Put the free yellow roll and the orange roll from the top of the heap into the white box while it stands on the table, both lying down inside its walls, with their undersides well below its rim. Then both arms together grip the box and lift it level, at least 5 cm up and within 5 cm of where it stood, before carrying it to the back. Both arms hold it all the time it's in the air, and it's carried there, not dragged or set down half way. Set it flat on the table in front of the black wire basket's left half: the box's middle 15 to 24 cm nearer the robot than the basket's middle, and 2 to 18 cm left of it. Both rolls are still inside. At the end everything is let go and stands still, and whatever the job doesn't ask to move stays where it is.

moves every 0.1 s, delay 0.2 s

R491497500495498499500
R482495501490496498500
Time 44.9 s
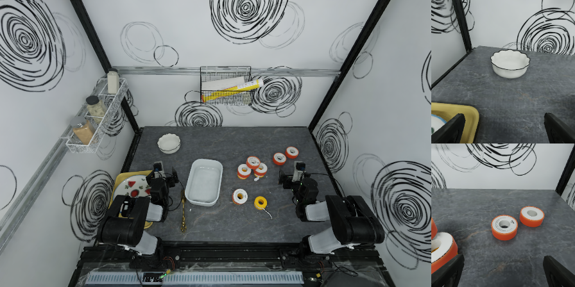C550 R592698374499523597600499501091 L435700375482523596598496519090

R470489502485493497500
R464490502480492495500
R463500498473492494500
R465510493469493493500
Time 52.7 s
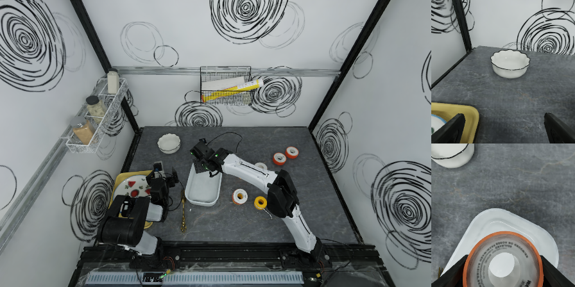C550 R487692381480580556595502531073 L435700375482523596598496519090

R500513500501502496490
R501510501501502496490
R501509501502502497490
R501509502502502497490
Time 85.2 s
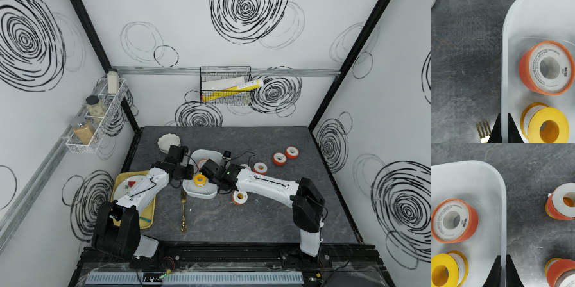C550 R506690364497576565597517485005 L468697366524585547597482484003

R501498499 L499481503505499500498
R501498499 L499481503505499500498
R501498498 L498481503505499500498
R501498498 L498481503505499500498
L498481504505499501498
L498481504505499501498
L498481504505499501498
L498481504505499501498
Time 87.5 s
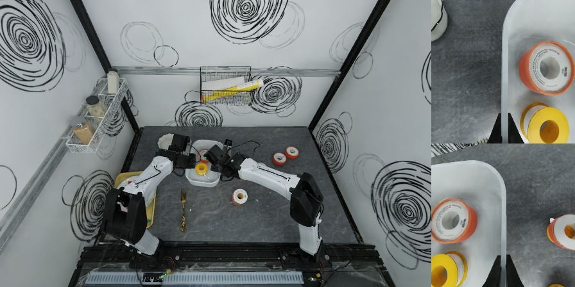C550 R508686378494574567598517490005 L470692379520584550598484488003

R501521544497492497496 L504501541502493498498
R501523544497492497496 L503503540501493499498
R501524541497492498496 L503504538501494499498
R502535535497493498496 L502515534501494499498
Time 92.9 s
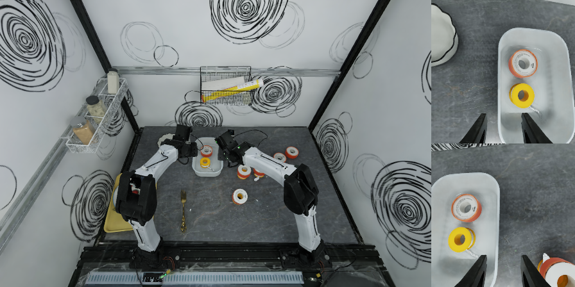C550 R515691395491576564599510501040 L470692395515582555598482499040

R493500499499499505500 L500502494
R493500499499499505500 L500503494
R492500499499499505500 L500503494
R492499499500499506500 L500502494
R492499499500499506500 L500502494
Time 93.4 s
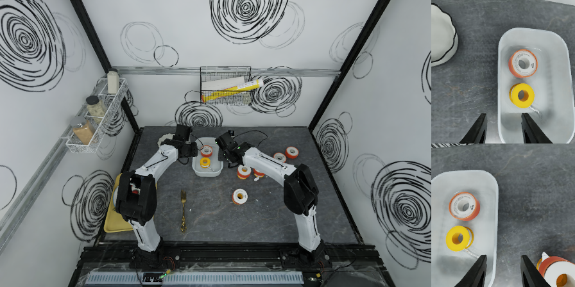C550 R515691394492577564600510501040 L470692395515582555598482499040

R492499500500499506500 L500503494
R492499500500499506500 L500503494
R492499499500499506500 L500503494
R492499500500499506500 L500503494
R492499500500499506500 L500502494
R492499499500499506500 L500502494
R492499499500499506500 L500502494
R492499500500499506500 L500502495
R492499500500499506500 L500502495
R492499500500499506500 L500501495
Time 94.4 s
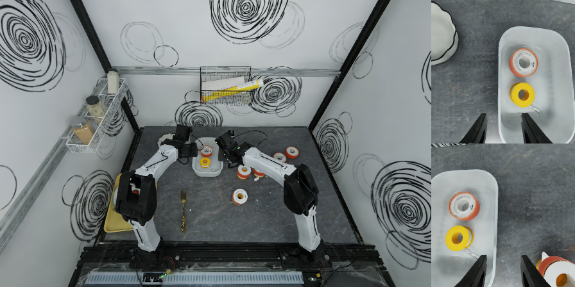C550 R515691394492577564600510501040 L469692395515582555598482500040

R492499500500499506500 L500501495
R492499500500499506500 L500501496
R492499499500499506500 L500501495
R493499499500499505500 L500501496
R495497499500499504500 L500501496
R495496500500500503500 L500501496
R496496500 L500501496
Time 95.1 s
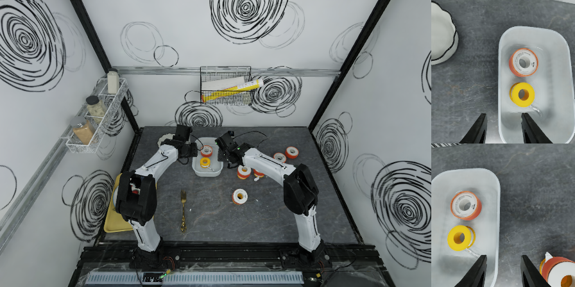C550 R514692394490577563599512501040 L469693395515582555598483500040

R496496500 L500501496
R496496500 L500501496
R496496500 L501501496
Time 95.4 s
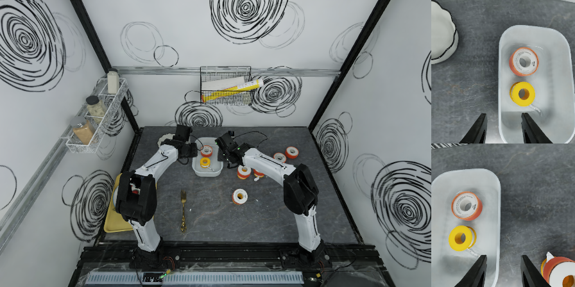C550 R514692394490577563599513500040 L469693394515583554598483500040

done
